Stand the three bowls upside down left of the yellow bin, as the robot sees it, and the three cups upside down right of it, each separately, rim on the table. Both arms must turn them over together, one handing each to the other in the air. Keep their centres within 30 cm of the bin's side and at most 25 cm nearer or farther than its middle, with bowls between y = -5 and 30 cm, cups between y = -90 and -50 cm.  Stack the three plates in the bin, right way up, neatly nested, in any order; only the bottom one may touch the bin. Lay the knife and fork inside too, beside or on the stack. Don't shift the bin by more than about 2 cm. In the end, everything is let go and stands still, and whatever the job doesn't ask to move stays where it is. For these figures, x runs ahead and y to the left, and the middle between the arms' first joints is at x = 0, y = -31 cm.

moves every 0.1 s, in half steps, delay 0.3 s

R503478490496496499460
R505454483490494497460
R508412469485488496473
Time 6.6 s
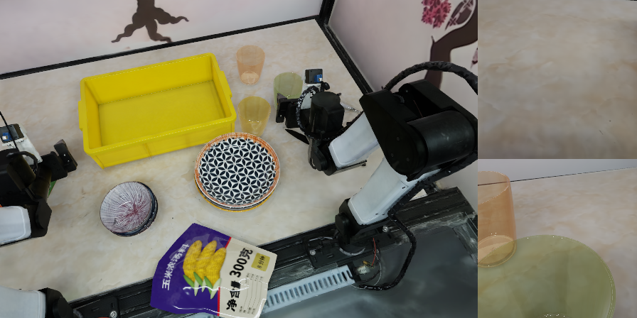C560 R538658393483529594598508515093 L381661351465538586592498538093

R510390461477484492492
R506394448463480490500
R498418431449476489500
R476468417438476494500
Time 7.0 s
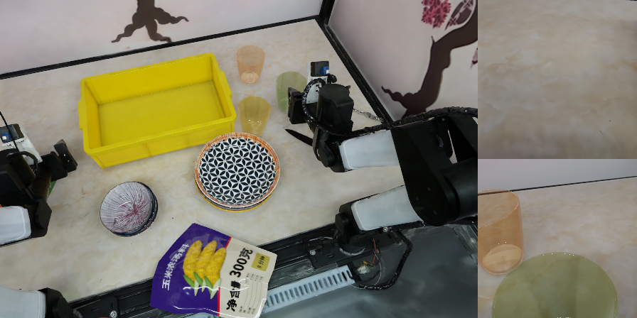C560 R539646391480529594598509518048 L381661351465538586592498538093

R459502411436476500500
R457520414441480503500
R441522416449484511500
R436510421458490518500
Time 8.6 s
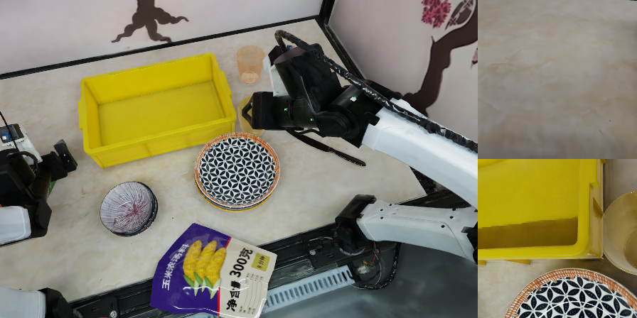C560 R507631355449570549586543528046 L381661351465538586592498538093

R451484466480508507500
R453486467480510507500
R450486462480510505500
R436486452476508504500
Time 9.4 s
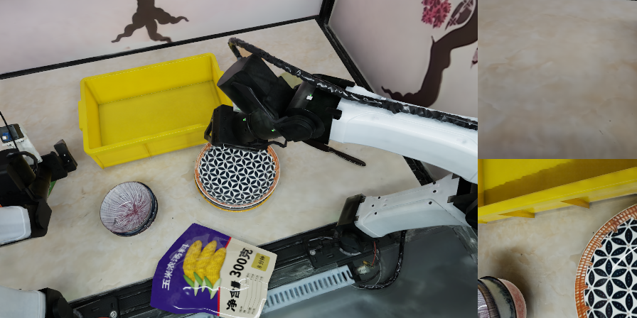C560 R488632341446578531584552515046 L381661351465538586592498538093

R451490464484508500500
R453490465482510497500
R451490458481510495500
R435490448479508494500
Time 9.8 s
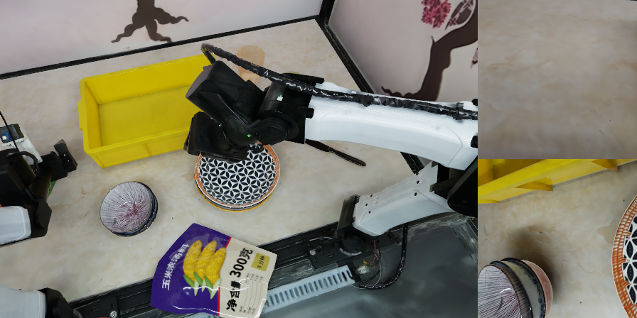C560 R479632334446581523584553508046 L381661351465538586592498538093

R451494458483506495500
R459498460483508493500
R461496461483508493500
R455492457483506495500
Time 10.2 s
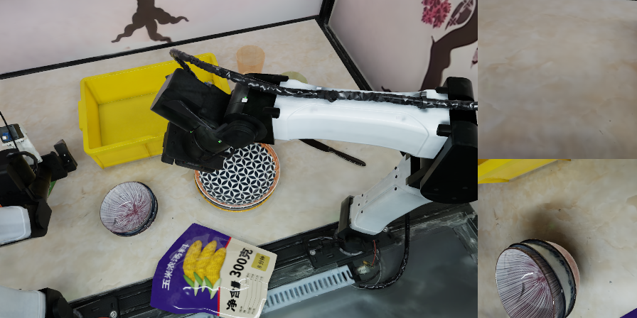C560 R469632328448584516585552501046 L381661351465538586592498538093

R461494459485504494500
R477496469489504495500
R482494473491502496500
R486494476491502496500
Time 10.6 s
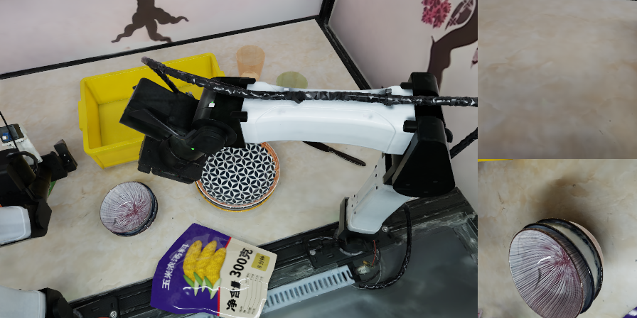C560 R461633322451586511586550495046 L381661351465538586592498538093

R485494479493502494500
R485496479493500494500
R489496480495500495500
R491496481495500495500
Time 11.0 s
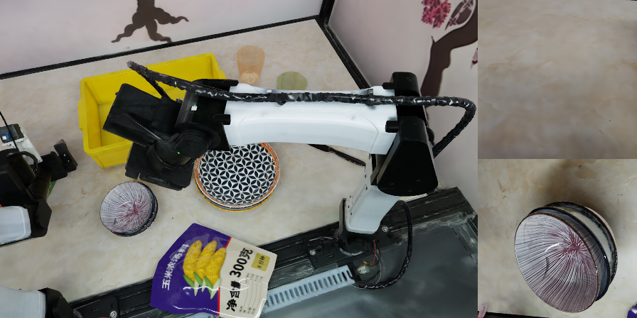C560 R457633319452587507587549491046 L381661351465538586592498538093

R491496481495500497500
R492496483
R497496487
R499494489
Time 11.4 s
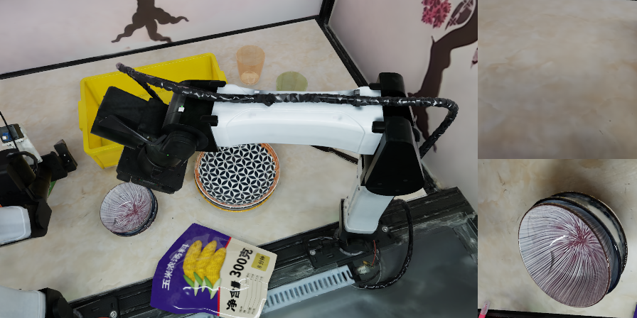C560 R455633317453588505588547489046 L381661351465538586592498538093

R501492490
R500494492
R501494490
R502494492
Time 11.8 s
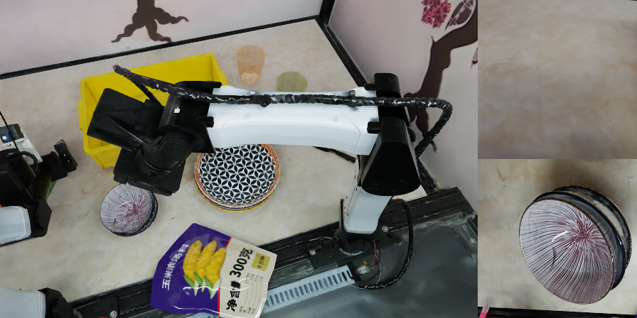C560 R454634316453588504588547488046 L381661351465538586592498538093

R500494492
R502496492
R502494492
R502494492
R500494492
R500494492
R502494492
R502494492
R502496492
R500496492
R500494492
R500494492
R502494492
R502496492
R502494492
R502494492
R502494492
R500496492
R502496492
R500496494
R501496496
R501496496
R502510494501500490500
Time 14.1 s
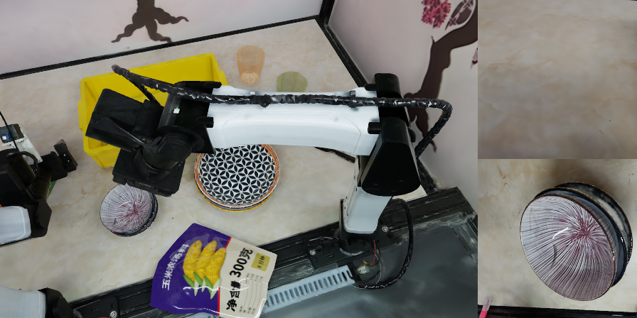C560 R454633316453588504588547489046 L381661351465538586592498538093

R500524494500500484500
R500546492503500474500
R506564491503500466500
R510572492504500462500
R514570495506500462500
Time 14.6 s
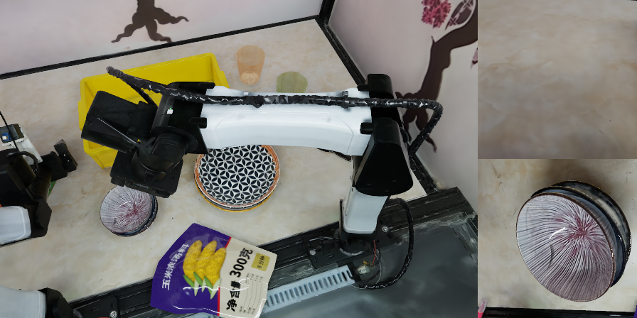C560 R453635315457590503589543489046 L381661351465538586592498538093

R516546500506502470500
R516538500506502477500
R516532502505502481500
R514534504505502481500
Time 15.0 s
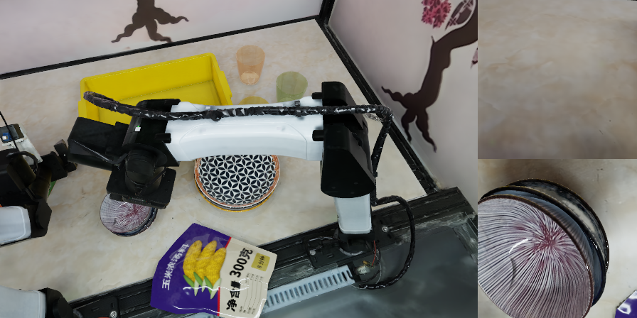C560 R452647313472596502596528490046 L381661351465538586592498538093

R512532503505500483500
R512528503506500485500
R512522503506500487500
R512520503506500487500
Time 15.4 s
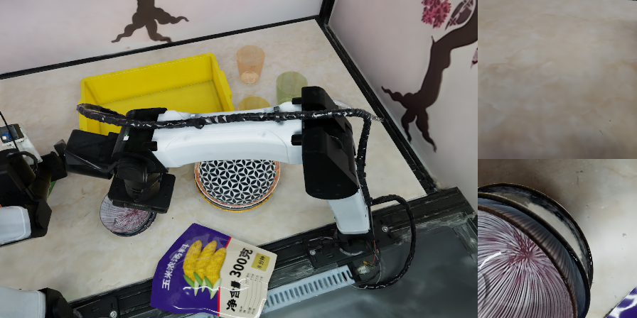C560 R453652313480598502597520489046 L381661351465538586592498538093

R512522503506500487500
R512522503506500487500
R512520503505500489500
R512516503505500489500
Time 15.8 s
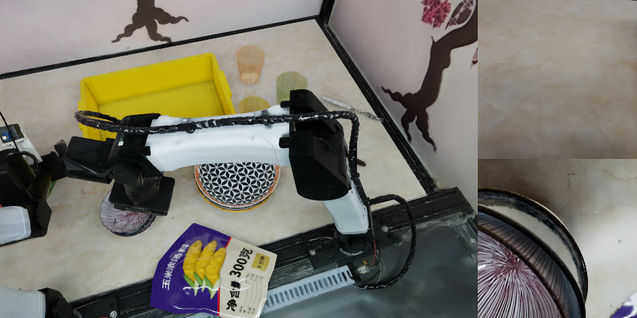C560 R453656313484599502598517489046 L381661351465538586592498538093

R512510503504500491500
R512508503504500491500
R512504503504500493500
R512504503504500493500
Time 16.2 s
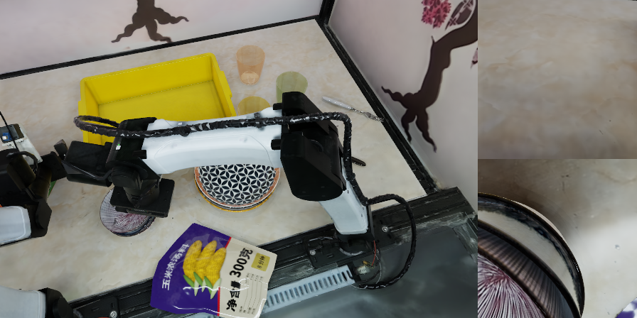C560 R453658313486599502598514489046 L381661351465538586592498538093

R512504503504500493500
R512504503504500493500
R512504503504500493500
R510502503504500493500
R508502502503500495500
R504500501
R504500501
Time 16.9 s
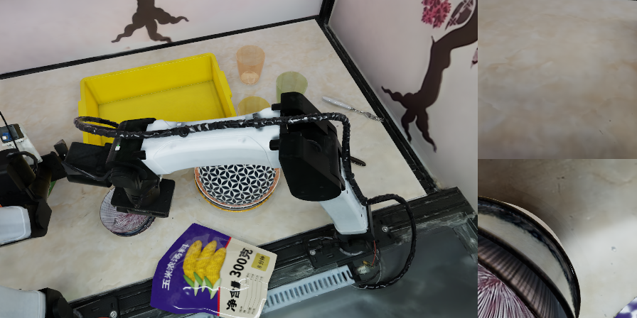C560 R454659313487599503599513489046 L381661351465538585592498538093

hold
hold
hold
R502500501502500499460
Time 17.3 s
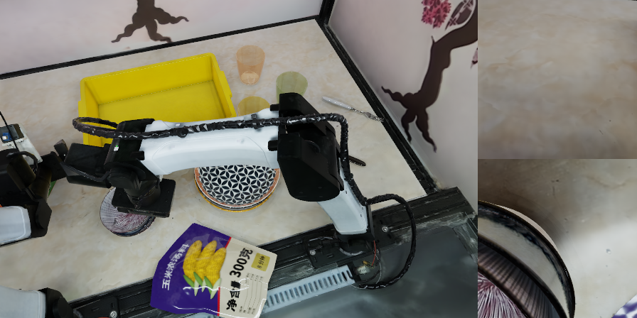C560 R454659314489599503599511489046 L381661351465538585592498538093

R502500501502500499460
R501500498502500501475
hold
hold
hold
